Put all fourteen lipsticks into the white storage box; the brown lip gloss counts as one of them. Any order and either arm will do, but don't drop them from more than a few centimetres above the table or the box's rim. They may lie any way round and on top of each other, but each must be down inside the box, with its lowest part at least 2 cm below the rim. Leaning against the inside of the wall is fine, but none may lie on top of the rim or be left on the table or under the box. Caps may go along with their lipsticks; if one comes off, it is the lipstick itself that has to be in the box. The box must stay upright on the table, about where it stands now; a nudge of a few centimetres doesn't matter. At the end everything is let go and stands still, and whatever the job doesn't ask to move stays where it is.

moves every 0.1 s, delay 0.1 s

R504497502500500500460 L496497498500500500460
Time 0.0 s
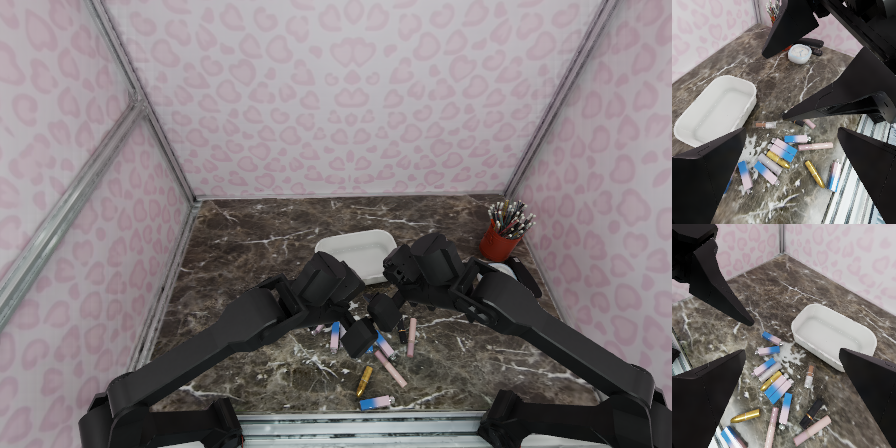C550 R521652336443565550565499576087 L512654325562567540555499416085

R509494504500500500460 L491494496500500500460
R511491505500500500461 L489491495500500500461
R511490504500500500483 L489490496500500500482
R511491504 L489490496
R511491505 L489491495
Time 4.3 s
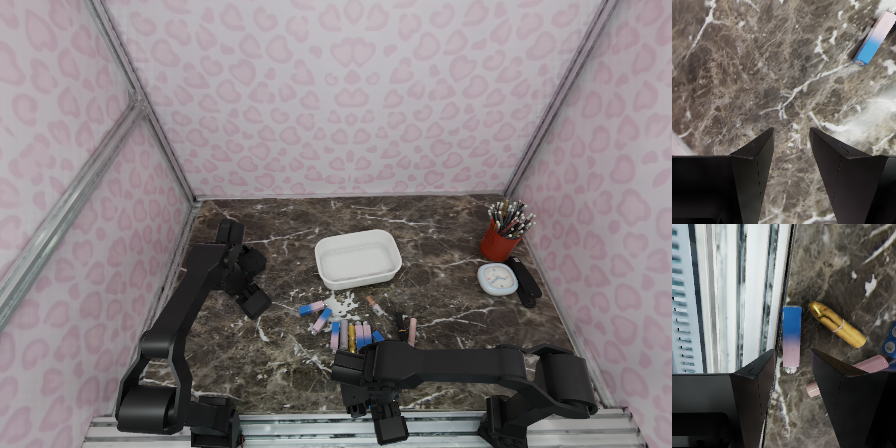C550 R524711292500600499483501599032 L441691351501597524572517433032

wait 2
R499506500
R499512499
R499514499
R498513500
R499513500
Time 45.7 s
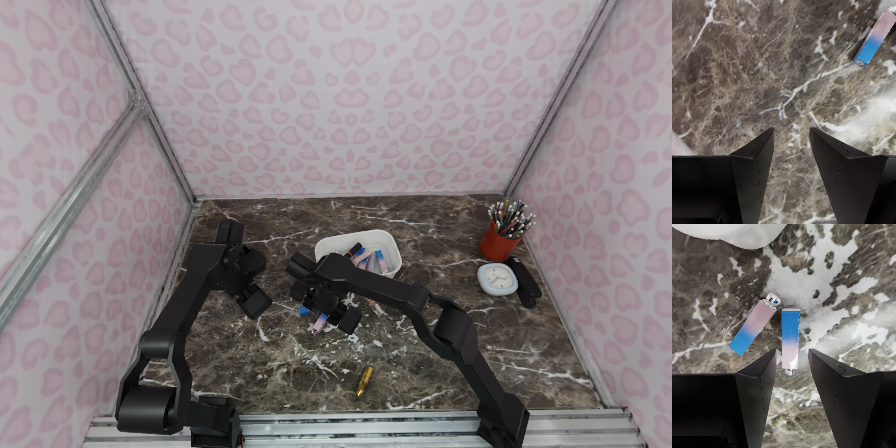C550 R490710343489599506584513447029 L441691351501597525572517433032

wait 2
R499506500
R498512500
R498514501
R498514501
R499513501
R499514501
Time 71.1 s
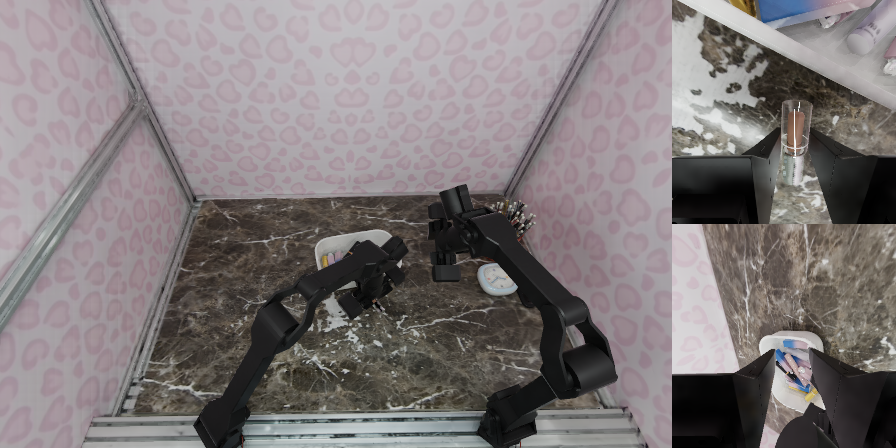C550 R560675375485586548500549413031 L525716356509599506581489558020

L499485499
L499485499
L499485499
L498485498
L499484499
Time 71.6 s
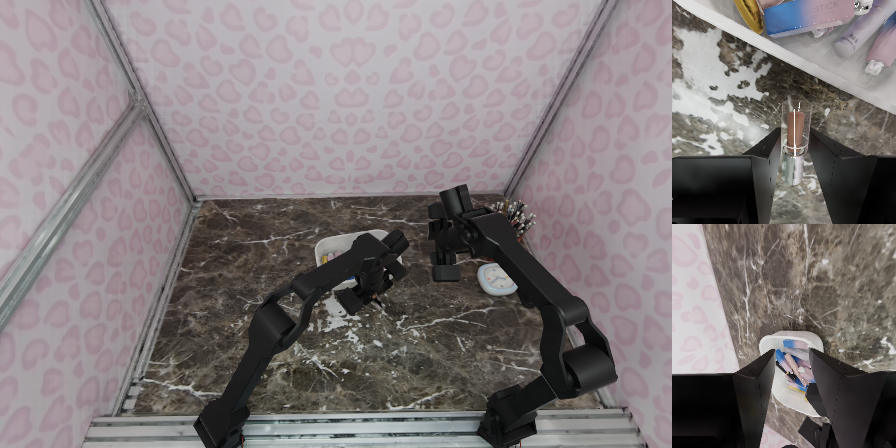C550 R560675375485586548500549413031 L524708356509599506581489558020

L498485499
L499485499
L499485498
L500491499
L500496500
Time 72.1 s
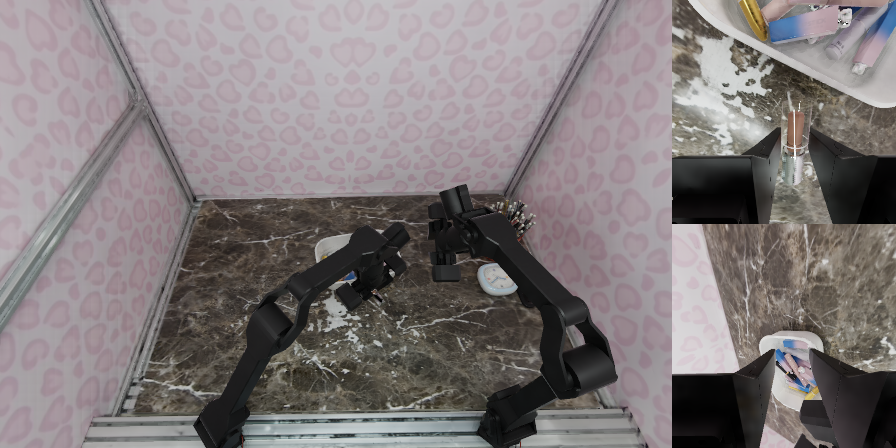C550 R560675375485586548500549413031 L523701355510599507581488558020

hold
hold
L503500510502497498490
L508499534508492492490
L512496560514485486490
L511492575517481482490
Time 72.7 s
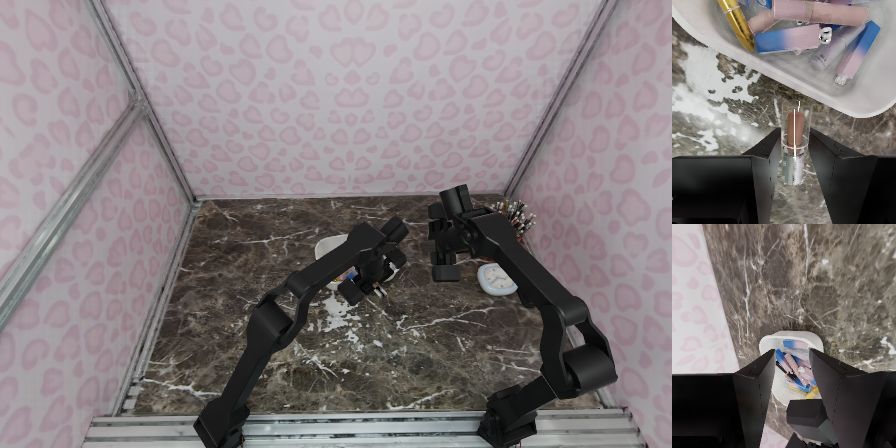C550 R560675375485586548500549413031 L526701364516598514575479562020

L507489571516483483490
L503490549511489488490
L501495521505495495490
L501498504
hold
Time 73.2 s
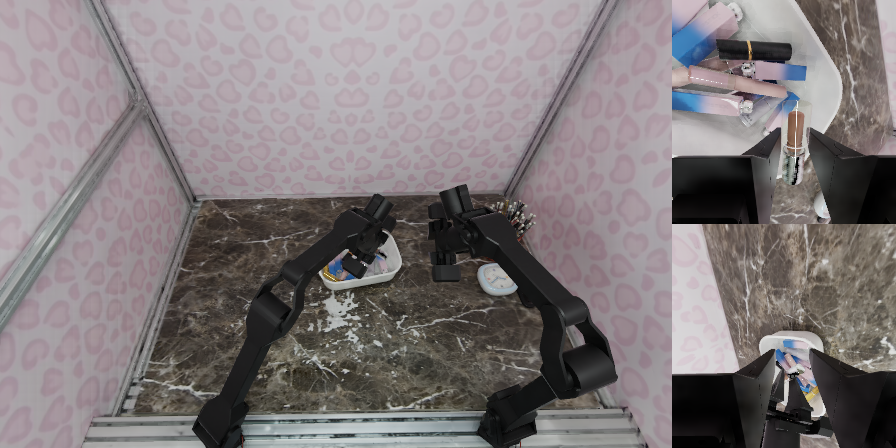C550 R560675375485586548500549413031 L528698387529589536555453569020

hold
hold
L500506500
L500511500
L500515500
L500512501
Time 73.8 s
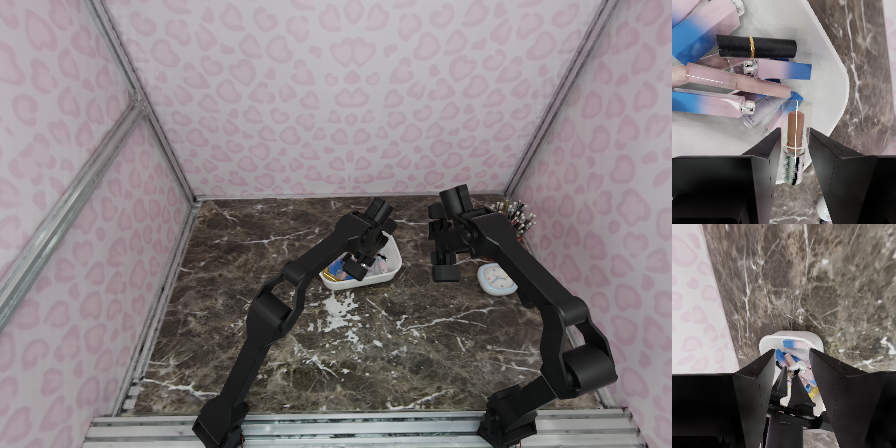C550 R560675375485586548500549413031 L528702387529589536555454569020

L501510501
L500509500
L500505500500500500517
L500503500500500500517
L500494500500500499516
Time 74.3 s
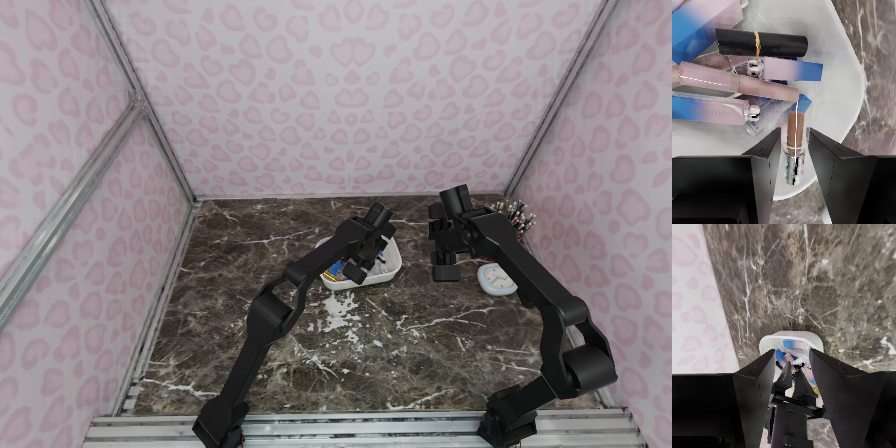C550 R560675375485586548500549413031 L528706388529589536555454569037

L499489499
L500484500
L500483500
L500485500
L500486499
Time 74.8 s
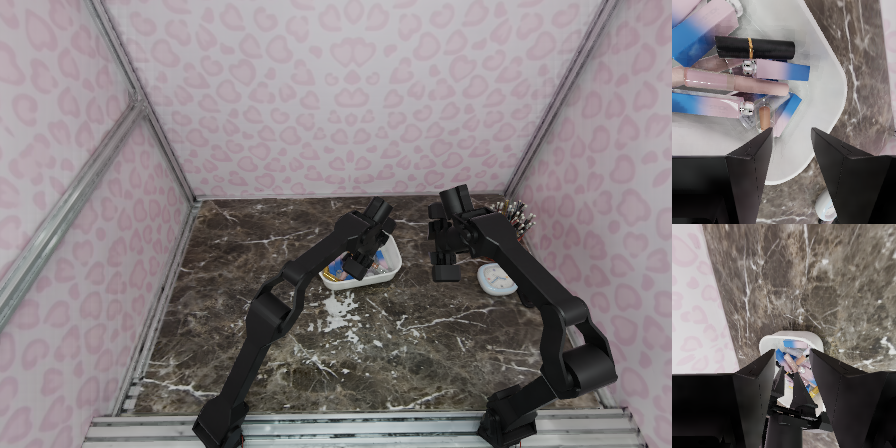C550 R560675375485586548500549413031 L528699388529588537555453569035

L500491500
L500497500
hold
hold
hold
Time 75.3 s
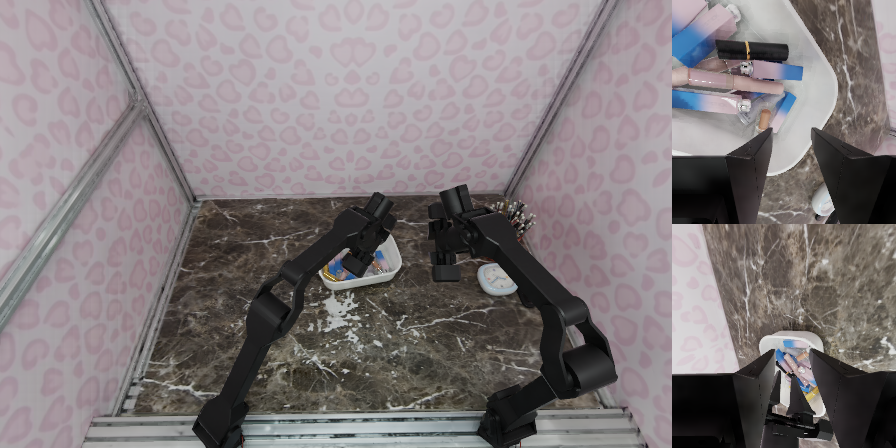C550 R560675375485586548500549413031 L528697388529588537555453569035

L498498498
L494490492
L487481483
L481473474
L475470467
L471472461501500500500
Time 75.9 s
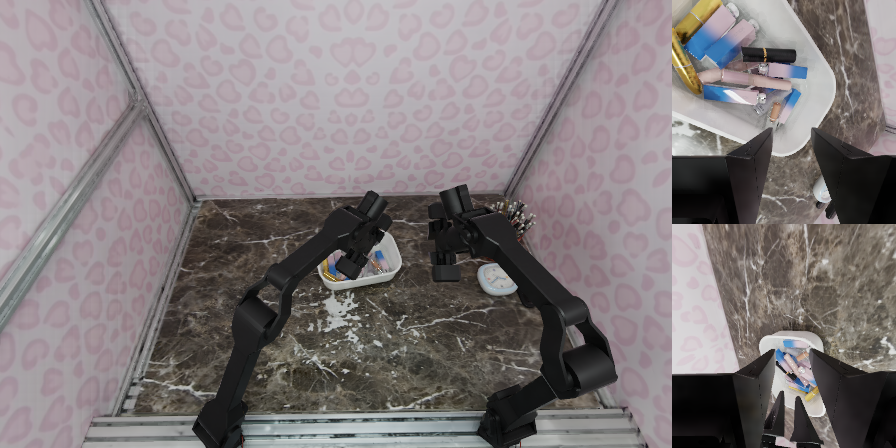C550 R560675375485586548500549413031 L521687379529588537555453569035

L468475458
L467481457501500499500
L468486459
L472491464
L478495473
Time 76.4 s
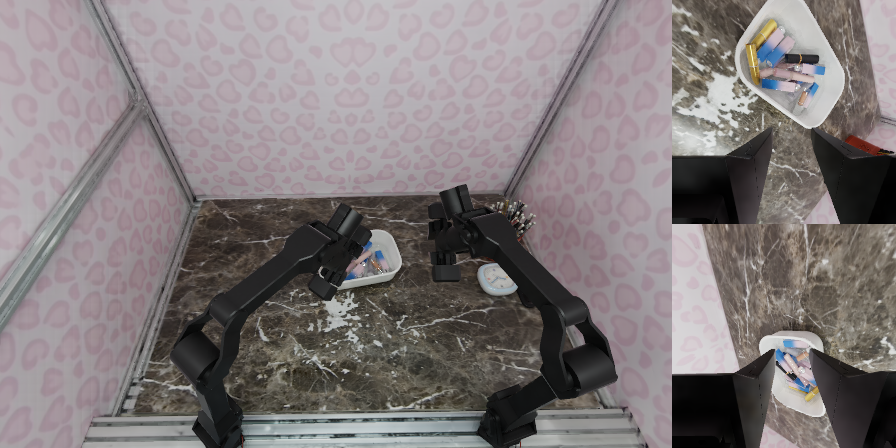C550 R560675375485586548500549413031 L505676359531587538554451568035

L487498483
L495500493
L499500498
hold
hold
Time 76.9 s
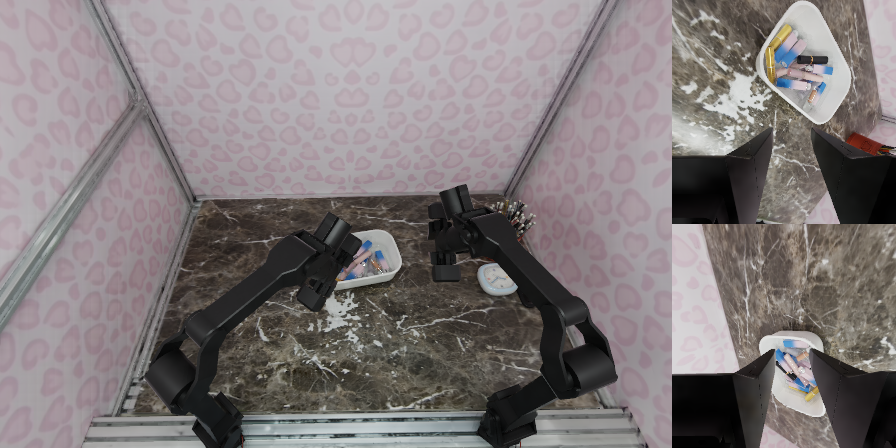C550 R560675375485586548500549413031 L502676355531587538554451568035

hold
hold
hold
hold
hold
